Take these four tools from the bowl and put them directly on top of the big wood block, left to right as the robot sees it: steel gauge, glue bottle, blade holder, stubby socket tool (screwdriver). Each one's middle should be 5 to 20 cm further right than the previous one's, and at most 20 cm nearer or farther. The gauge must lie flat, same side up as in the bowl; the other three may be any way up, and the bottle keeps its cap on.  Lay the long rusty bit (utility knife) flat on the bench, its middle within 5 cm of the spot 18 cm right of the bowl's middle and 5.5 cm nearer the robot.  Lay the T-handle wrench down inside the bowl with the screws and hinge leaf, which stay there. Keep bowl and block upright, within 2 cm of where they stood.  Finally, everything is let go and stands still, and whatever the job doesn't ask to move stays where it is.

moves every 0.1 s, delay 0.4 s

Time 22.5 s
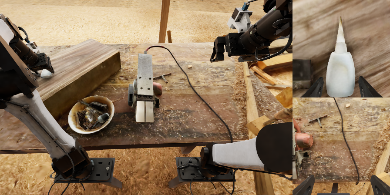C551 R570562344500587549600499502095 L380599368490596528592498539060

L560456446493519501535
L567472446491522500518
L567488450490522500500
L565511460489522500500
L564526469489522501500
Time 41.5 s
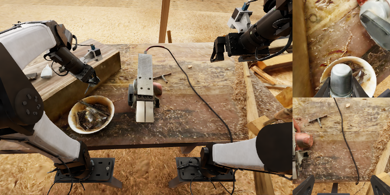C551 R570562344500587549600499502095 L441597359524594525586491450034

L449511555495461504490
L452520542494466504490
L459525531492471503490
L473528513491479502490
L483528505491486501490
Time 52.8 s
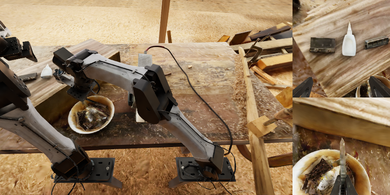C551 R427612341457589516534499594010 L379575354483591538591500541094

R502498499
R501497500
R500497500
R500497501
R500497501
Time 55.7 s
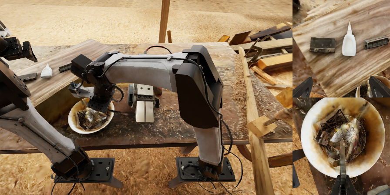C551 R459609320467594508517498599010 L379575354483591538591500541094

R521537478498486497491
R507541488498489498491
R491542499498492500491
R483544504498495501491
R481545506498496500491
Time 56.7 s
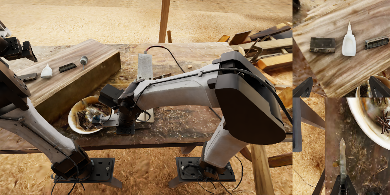C551 R476628306472596500492498600010 L379575354483591538591500541094

R500518498497499498491
R502517497496499498491
R503517497496499497491
R504517496496499497491
R505516496496499496491
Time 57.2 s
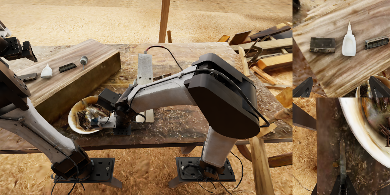C551 R472633308470595501491496600010 L379575354483591538591500541094

R505516496496499496491
R506516496496499496519
R505513496496499497519
R503507497497499498515
R502503498
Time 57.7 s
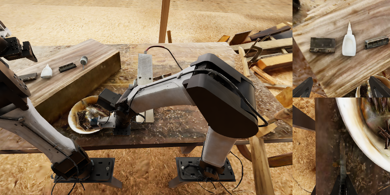C551 R472635308470596500491497600011 L379575354483591538591500541094

R501502499
hold
hold
hold
hold
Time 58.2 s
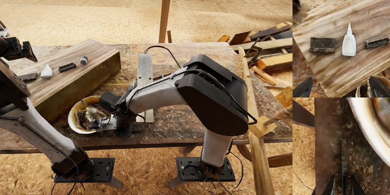C551 R472637307472596497490500599027 L379575354483591538591500541094

hold
R501494500
R503488499
R505472498501502501500
R506456497501504502500
R504431498502508503500
R503416499502512504500
R508415504502518502500
R515421507501521499500
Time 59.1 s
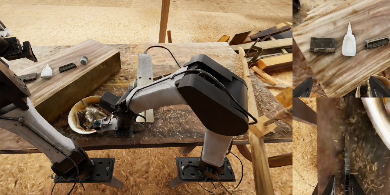C551 R475634306475597496490502599027 L379575354483591538591500541094

R527441521500524496500
R536456534500525496500
R548475553500526496500
R552484563501525497500
R550488569502523499500
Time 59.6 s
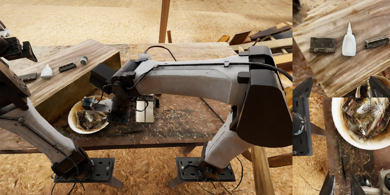C551 R473603309467595502507500600027 L379575354483591538591500541094

R546489570503521500500
R542491571503519501500
R541496571502518500500
R540497571502517500500
R540496570502517501500
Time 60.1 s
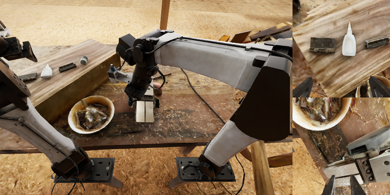C551 R493598336473596512543501590027 L379575354483591538591500541094

R539495570502517501500
R540495569502518501500
R539496569502518501500
R539498567501519501500
R534510557500520501500
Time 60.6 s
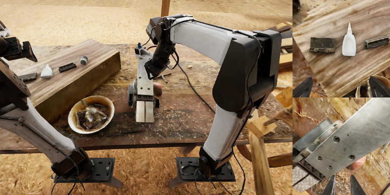C551 R512598367478595520567500574027 L379575354483591538591500541094

R530522546499521500500
R520543527498521500500
R512555520500522500500
R505557515502519500500
R501551518505517500500
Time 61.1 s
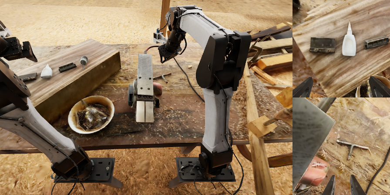C551 R528601395482594528584500555027 L379575354483591538591500541094

R498532522508512500500
R497520521508509499500
R496509517507505499500
R497503512506503499500
R497502507504502499500
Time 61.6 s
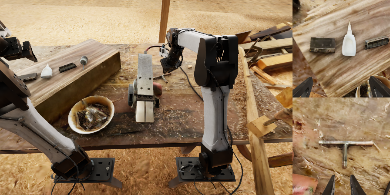C551 R532623397488596524593503537027 L379575354483591538591500541094

R497502504502502498500
R497502503502502498500
R497501503502502498500
R497501503
R499502501
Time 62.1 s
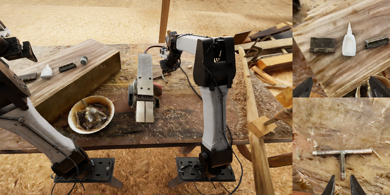C551 R531625401487595529594502534027 L379575354483591538591500541094

R501502500
R501502500
R501501500
hold
hold
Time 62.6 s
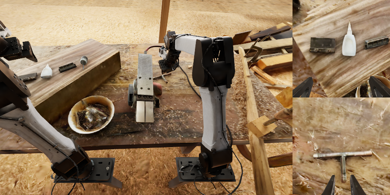C551 R530625401489594531595500533027 L379575354483591538591500541094

hold
R501504499500498500500
R501508498500497500500
R501517498500496500500
R501522500500495500500
R500524505501495500500
R499525508501496501500
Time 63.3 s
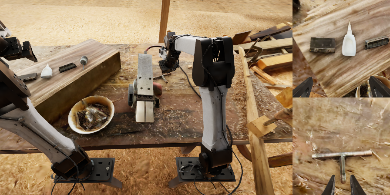C551 R531627401490595531595500532027 L379575354483591538591500541094

R498519508502496501500
R498513507502497502500
R498505506502498502500
R499504504
R499504501
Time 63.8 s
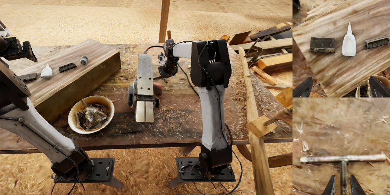C551 R531637401490595529593499536027 L379575354483591538591500541094

R500504500
R500504499
R500504499
R500504499499498501473
R500504498498498500473
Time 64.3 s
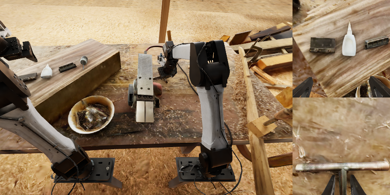C551 R530638403489594532593499536027 L379575354483591538591500541094

R501504498498499500489
R501504498498500500488
R501504498498500500488
R502499498
R503495498
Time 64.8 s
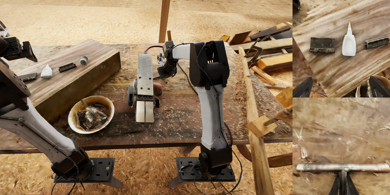C551 R529638403488594532593499538013 L379575354483591538591500541094

R506484497
R508473497
R510461499
R510452501
R507451504504500501490
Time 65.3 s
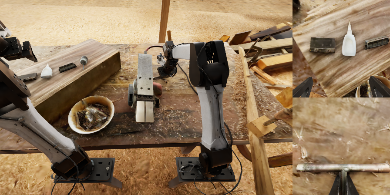C551 R530637403488595530592500538013 L379575354483591538591500541094

R504454504505500501490
R502460503505500501490
R500461505507500501490
R499462507508500501490
R499463508508500502490
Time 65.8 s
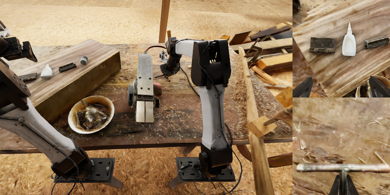C551 R534633401489596525593501538013 L379575354483591538591500541094

R499463509508500502490
R499463509509501502490
R499464509509501502490
R499469508508501501490
R499481506505501501490
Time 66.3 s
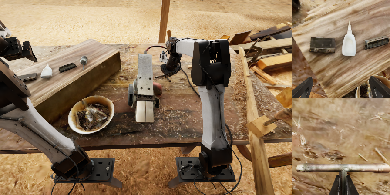C551 R534632400489597523592501538013 L379575354483591538591500541094

R500495503
R500505500
R500507499
R501506499
R501506499
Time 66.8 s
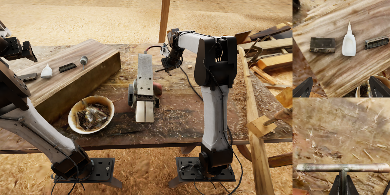C551 R533622403488594531592499538013 L379575354483591538591500541094

R500506499
R500506499
R500506499
R500506499
R500505499
R500504500
R500504500
R500504500
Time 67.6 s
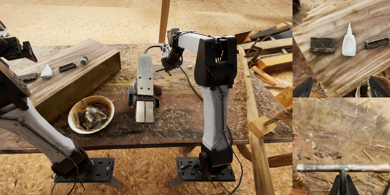C551 R533622403488594531593500538013 L379575354483591538591500541094

R500504500
R500504500
R500503500
R500502500
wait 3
R500492500501499500490
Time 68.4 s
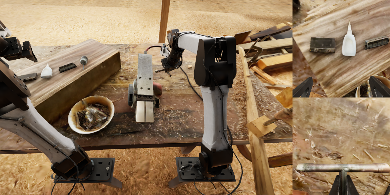C551 R533623402488595530593500538013 L379575354483591538591500541094

R500484500502498500490
R500464501505496500490
R500444501507494501490
R500419502511491501490
R500400500514489502490
R496393493514488502490
R493395487513488502490
R480417472509487502490
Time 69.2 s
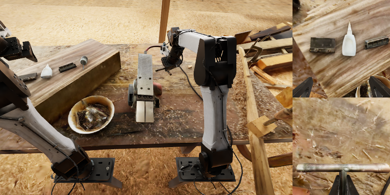C551 R533617404487594532591499541013 L379575354483591538591500541094

R470439460504487501490
R453464445500486501490
R438475439499485501490
R433482435499486502490
R434480441501489503490
